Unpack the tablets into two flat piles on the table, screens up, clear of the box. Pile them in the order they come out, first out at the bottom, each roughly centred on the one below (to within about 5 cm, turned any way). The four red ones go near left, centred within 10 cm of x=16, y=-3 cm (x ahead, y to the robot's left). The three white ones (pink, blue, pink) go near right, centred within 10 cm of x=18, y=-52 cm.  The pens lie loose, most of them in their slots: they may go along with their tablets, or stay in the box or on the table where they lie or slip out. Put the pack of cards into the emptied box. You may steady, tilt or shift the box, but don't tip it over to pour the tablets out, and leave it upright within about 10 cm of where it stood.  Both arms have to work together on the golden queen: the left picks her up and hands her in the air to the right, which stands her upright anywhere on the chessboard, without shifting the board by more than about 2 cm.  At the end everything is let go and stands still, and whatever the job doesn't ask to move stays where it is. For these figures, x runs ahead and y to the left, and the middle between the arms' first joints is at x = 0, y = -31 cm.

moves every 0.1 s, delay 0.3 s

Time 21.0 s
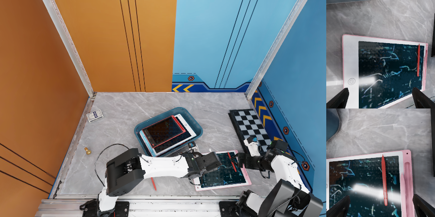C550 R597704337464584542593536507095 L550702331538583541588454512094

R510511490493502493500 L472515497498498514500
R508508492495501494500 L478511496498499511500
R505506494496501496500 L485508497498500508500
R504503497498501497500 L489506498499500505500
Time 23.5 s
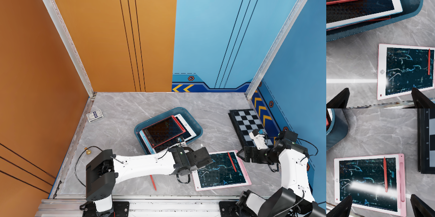C550 R598688338467586540594531510087 L528688329523587544594468514091

R482487514508488506495 L464491509508501502500
R479487516510486506500 L455493509509501503500
R484488515509489505500 L465492509508501502500
R484487517510489504500 L467492509509502502492
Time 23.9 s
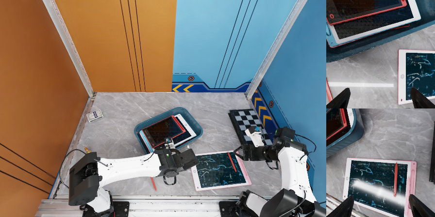C550 R592684340458581541591536522081 L512690330516586549596475512090

R484487518511488504500 L466494510509502503492
R481486521512486505500 L457496510509502504500
R486488518510489504500 L466494509508501503500
R485487518511489504491 L467493509508502502500
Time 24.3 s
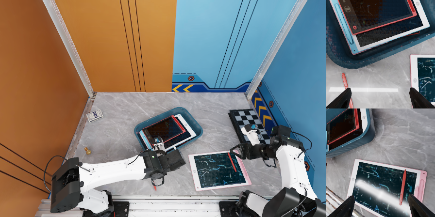C550 R588683342451577541587538532081 L502689331514584553597477511085

R484486519512488504491 L465494508509502503500
R481486520513486505495 L456496508509502504500
R485487518511489504500 L467495507508502504500
R484487518511489505495 L468495508508502504493
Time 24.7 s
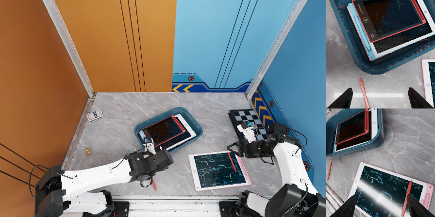C550 R583681346444572541581539544073 L488689333512580558597479509083

R483486519512488505495 L465497508508503505493
R481485520513487505500 L456498508508502505500
R484487517511489504500 L467495506507503504500
R484486517512489504495 L470496505507504504500
